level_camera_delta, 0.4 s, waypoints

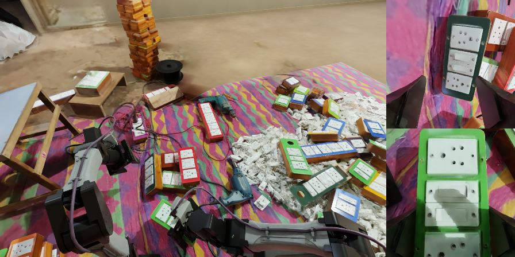R -61 726 223, -75 50 43, 49 -1 87, 81. L -281 686 447, 27 81 52, 84 -46 27, 70. Camera 816, -1 72 70, 100 2 0

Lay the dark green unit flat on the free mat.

R500500500500500500484 L512512500502518465501
